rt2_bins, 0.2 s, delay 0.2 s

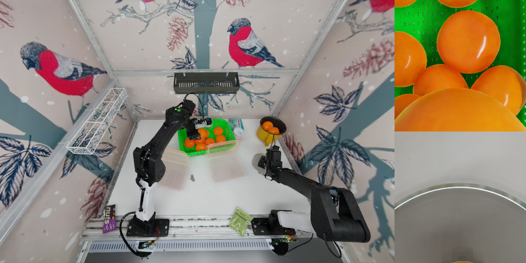R 329 -373 45, 61 -33 -72, -47 -88 0, 44. L 445 56 193, 23 -41 -88, -97 -16 -18, 71. Camera -50 58 804, 64 0 -77, -1 -100 -1

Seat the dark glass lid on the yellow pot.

0 128 128 128 128 128 128 136 128 128 128 128 128 128 79
